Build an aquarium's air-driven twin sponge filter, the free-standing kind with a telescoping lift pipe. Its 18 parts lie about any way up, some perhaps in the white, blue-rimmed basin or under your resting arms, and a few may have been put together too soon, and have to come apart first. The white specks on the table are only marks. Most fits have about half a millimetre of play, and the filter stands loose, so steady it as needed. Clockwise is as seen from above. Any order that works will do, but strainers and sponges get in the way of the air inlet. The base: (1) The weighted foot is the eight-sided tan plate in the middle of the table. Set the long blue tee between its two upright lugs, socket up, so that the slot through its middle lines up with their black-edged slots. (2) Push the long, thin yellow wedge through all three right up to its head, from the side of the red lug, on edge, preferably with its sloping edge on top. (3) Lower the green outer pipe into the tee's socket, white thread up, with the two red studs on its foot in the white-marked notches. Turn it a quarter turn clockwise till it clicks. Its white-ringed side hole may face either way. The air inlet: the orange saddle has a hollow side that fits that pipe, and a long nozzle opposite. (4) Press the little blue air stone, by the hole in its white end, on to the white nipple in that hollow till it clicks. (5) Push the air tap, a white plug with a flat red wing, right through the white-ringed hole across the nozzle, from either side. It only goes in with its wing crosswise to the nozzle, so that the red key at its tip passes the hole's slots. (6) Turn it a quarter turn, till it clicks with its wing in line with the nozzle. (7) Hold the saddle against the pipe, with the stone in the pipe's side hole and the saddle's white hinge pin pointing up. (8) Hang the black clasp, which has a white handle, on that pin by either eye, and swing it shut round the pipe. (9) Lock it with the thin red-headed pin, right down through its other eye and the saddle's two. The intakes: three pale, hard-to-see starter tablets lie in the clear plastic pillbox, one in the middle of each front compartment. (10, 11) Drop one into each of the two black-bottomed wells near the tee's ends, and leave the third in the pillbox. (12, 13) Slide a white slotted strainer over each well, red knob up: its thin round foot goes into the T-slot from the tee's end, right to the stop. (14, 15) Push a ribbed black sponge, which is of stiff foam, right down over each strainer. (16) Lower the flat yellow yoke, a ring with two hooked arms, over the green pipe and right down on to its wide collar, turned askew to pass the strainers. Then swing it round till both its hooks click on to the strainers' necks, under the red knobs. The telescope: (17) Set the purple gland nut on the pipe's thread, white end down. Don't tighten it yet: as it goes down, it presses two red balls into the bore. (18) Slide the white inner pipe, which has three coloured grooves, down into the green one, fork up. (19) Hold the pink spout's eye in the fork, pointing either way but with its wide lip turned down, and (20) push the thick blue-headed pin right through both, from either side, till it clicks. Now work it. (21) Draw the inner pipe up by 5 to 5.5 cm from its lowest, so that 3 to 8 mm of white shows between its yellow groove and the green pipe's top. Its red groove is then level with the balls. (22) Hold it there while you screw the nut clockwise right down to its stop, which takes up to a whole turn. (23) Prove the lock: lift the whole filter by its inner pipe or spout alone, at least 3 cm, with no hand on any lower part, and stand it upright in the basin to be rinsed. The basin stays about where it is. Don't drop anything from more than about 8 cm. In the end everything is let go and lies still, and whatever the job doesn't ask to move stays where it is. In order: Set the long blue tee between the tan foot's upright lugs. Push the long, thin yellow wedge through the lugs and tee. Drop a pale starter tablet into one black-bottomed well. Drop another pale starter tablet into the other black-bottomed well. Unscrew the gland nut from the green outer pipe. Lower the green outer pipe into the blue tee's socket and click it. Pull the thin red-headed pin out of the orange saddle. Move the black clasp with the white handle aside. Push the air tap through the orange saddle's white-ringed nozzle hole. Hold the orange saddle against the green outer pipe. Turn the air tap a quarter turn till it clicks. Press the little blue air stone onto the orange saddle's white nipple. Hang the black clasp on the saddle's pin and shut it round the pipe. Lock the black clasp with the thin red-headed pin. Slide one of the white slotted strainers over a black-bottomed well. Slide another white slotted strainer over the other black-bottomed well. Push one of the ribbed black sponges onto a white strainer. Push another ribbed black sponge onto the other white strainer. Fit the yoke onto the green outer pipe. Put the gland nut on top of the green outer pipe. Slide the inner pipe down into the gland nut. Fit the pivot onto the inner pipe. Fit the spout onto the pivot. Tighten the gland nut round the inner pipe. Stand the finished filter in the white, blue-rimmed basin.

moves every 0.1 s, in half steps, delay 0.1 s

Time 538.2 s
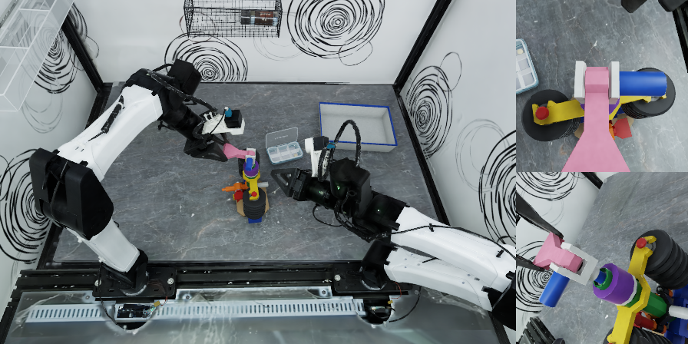C558 R515659352420527554555569546045 L485655363564577494490501401041

R493478478547432505500 L512464505496516486490
R490482481547432505506 L513464504496516486490
R489488482545430503500 L511464502496516486490
R488494484543432501506 L514470502496512486490
R489492485543434503500 L514478499496508486490
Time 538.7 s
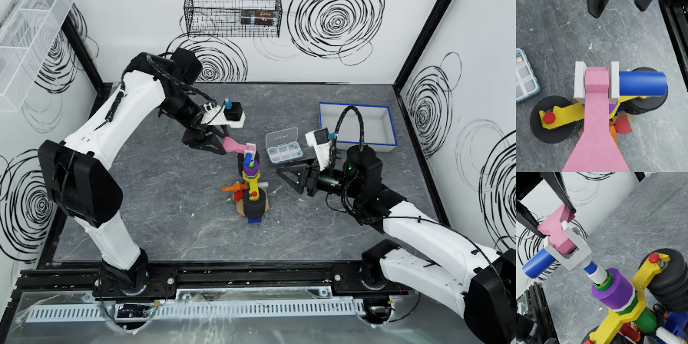C558 R517661356408520533539556573054 L485650365562577490482502402041

R485484487541436505505 L514484499496506483490
R485468492546438509500 L514486502496504483490
R486472498541440508500 L514486502496504483490
R487484496536442505500 L516486503496502483490
R489494498529446504500 L516486501498502485490
